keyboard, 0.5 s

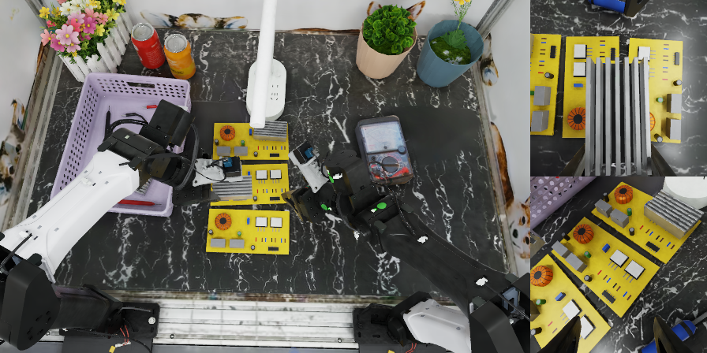R 82 801 272, -57 71 40, 71 19 67, 63. L -89 764 260, 51 86 1, 5 -1 -100, 44. Camera 895, 2 94 35, 100 -2 0

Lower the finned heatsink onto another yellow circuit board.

R> a17 r18 s6 i6 q21 j5 z6 L> x42
